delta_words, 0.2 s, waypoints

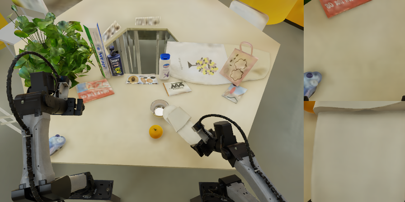R 215 835 305, -42 79 44, 73 0 69, 82. L -335 637 376, 1 89 46, 100 0 -3, 93. Camera 945, -1 84 54, 100 1 0

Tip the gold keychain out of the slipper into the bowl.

R right 1 down 1 near 2 tipaway 0 close 6 L right 0
